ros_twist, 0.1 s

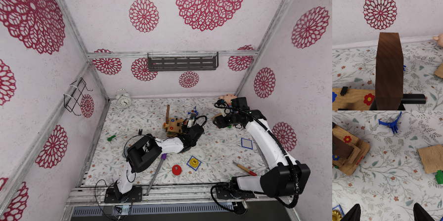R 332 -251 227, 52 22 -83, 36 -93 -2, 60. L 383 -102 167, 95 -17 -24, -18 -98 -2, 15. Camera -133 65 891, 64 -1 -77, -3 -100 -1

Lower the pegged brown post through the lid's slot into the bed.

right_twist: {linear: {x: 0.000, y: 0.000, z: 0.000}, angular: {x: 0.00, y: 0.00, z: 0.00}}
right_gripper: {position: 0.061}
left_twist: {linear: {x: 0.011, y: 0.003, z: 0.046}, angular: {x: 0.01, y: 0.13, z: -0.08}}
left_gripper: {position: 0.000}
